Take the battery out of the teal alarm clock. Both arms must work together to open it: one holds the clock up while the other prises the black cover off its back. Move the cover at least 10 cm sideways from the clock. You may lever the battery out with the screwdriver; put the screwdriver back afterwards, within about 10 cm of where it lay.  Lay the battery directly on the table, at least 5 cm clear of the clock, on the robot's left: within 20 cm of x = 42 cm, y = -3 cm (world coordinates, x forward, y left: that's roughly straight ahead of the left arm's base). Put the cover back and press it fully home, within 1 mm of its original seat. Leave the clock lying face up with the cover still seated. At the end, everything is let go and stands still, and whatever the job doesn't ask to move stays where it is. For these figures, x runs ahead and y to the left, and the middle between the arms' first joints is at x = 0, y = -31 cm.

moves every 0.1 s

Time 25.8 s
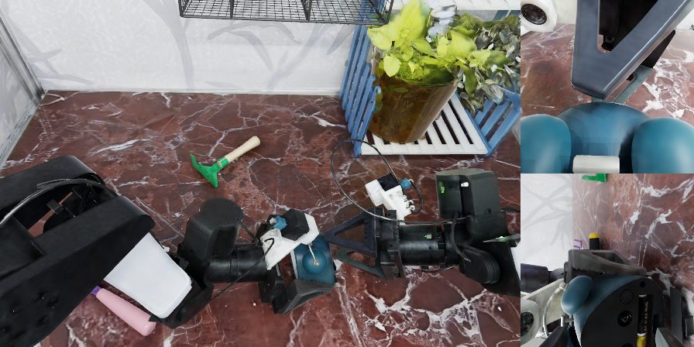C550 R531622318410540519541591506068 L527631316594528517518496402088

R501503498 L501494503503499499490
R501503498 L500496503
L500497502
L500497502
L500497502
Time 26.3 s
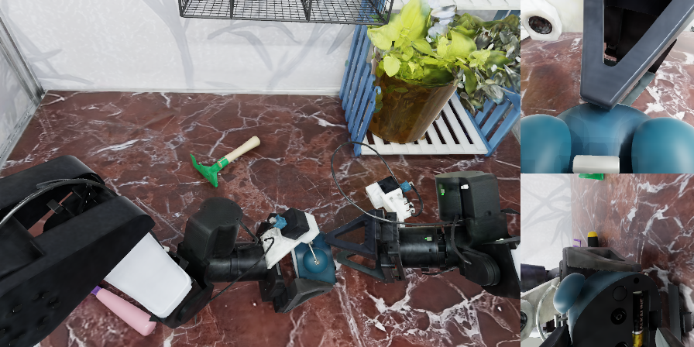C550 R531623317410540519541591505068 L527630316595527517518497402088

L500498502
L500498502
hold
hold
hold
